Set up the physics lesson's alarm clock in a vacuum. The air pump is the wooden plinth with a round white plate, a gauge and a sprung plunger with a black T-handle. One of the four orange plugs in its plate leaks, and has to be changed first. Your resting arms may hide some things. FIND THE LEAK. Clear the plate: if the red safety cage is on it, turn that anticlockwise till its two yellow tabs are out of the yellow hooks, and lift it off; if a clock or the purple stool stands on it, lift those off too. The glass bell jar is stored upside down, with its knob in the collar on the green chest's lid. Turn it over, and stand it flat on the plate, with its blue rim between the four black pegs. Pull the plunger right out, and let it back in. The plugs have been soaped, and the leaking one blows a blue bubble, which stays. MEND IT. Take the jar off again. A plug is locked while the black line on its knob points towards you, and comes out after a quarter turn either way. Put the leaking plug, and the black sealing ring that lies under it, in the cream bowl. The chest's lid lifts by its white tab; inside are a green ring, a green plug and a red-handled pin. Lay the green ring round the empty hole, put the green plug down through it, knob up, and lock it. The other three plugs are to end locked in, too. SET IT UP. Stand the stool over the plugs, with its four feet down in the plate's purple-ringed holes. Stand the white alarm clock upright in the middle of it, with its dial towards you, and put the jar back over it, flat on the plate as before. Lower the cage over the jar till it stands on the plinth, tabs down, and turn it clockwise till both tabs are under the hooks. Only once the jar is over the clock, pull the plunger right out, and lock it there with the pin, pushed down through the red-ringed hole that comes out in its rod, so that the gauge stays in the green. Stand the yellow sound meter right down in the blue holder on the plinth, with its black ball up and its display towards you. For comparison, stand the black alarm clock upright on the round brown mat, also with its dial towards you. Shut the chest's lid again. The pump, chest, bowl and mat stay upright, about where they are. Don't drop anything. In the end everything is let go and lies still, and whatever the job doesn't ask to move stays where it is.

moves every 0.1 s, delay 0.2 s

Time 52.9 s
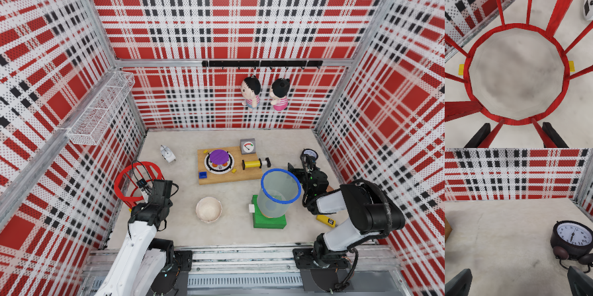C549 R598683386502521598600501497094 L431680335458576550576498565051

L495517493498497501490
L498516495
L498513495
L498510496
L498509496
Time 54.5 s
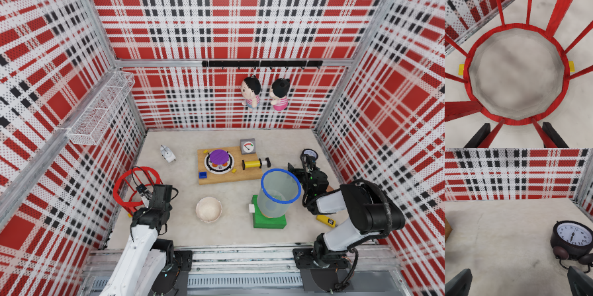C549 R598683386502521598600501497094 L430686333456575548573499568051

L501507503
L502507503
L501505502
L501505502
L501506502
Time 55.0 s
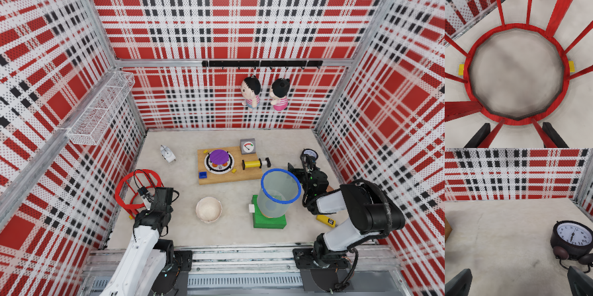C549 R598683386502521598600501497094 L429691333455575548573499569051

L501505502
L501502501
L502502500
L502502500
L502502500
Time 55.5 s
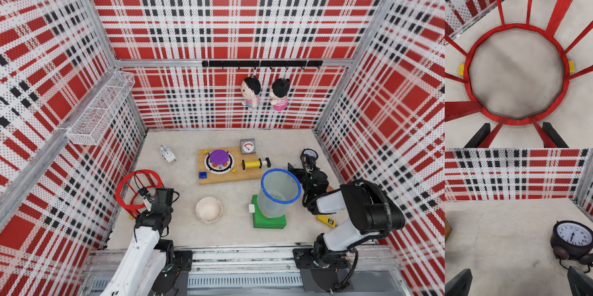C549 R598683386502521598600501497094 L429692334455575549573499569051

L502502500
L502502500
L502502500
L502502500
L502502500
L502502500
L501502500
L501502500
R493492505497497499500 L501502500499500499529
R486484510494495498500 L502502500499500498529
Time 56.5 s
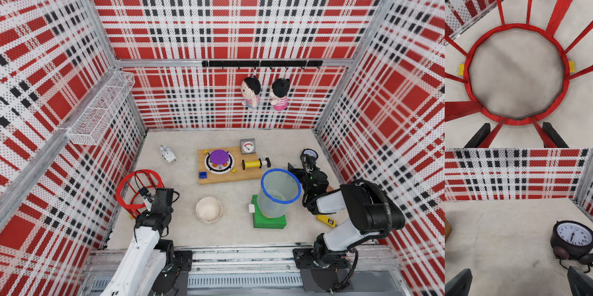C549 R598683386502521598600501497094 L429692334455575549573499568051

R480470513492492497500 L501501499499500499519
R476463512491490496500
R475468504487490495489 L504493494
R475477497483489495489 L508486490
R480491493484491495494 L507484490
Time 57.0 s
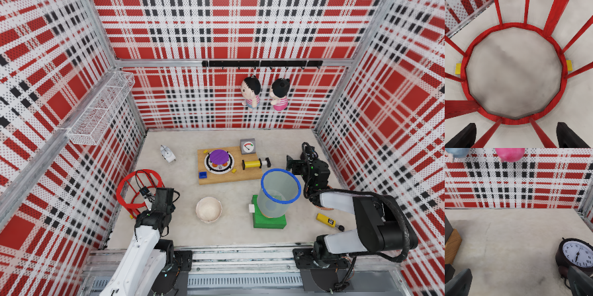C549 R594670390498523597600499503092 L430692334457576549574499567078

R480486488483491495493 L509467487501500500500
R477479484482489494493 L512455483501502499500
R473463478483487494488 L515441479501508497500
R473455472484486494491 L511437474500511496500
R474462461481485493487 L506446469498515497505
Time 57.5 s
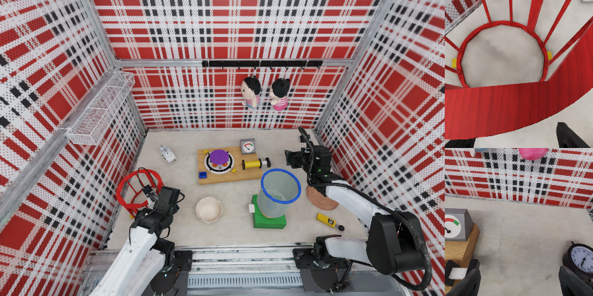C549 R586658390489538592599495514075 L438682332465577554579493561078

R475471454478485492491 L508456468497519497505
R478481450477485492487 L512471474496522498505
R482486448478485492491 L514478480496523499500
R487492452480487493495 L514484486497520500500
R488494450481486493491 L517484494499521500500
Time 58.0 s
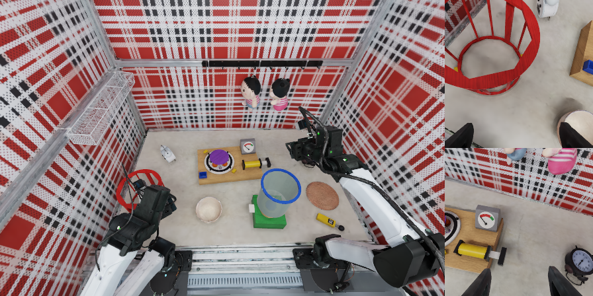C549 R576638380478553582595492531055 L443661325482575564588484544084

R487494449481485493491 L520482500502521500500
R489496454483487494495 L519483503503519499500
R490499452483486494500 L523482512505520499500
R491503449481486493500 L527480521507521499500
R493504454483487494500 L526481522507519499500
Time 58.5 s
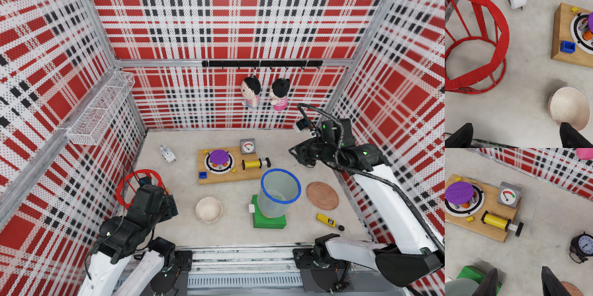C549 R572631365472568568589492545044 L449656323497576565596483523085

R494506454484487495500 L528481529509519499506
R496510452484487495500 L529480534510520499506
R495509454485487495500 L528481535511518499500
R494510463488489496500 L529484539511518500500
R494513472490491498500 L530487541511518500500
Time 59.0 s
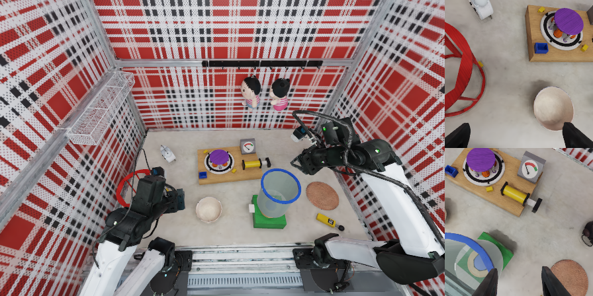C549 R570632350469580550581495558044 L457654332511573568599483502090

R493517478492492498500 L531490544511518500500
R495514484494494499500 L523492533509514500500
R497509487495495500500 L522493533510513499500
R498503490497497500500 L523493535511513499500
R499502490498497501500 L525495541512515499500
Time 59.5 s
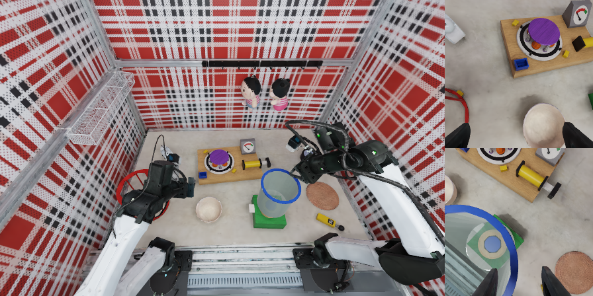C549 R568636343468586540576498565044 L466654345523570568597485483090

R499502491498497500500 L520493532511512499500
R499502491498497500500 L520497533511512499500
R499501492 L522500534511512499500
R499501494 L524500540513513499500
R499500496 L519498531510510499500
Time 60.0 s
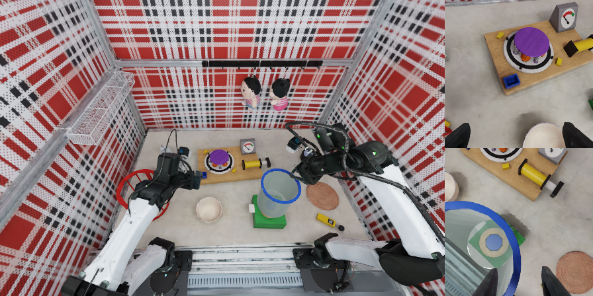C549 R568637342468586539575498566044 L473657357531566568594487469090

R500501498 L518500531511510499500
L519500533512511499500
L521508539512513500500
L517505529510510500500
L517505528511510499500
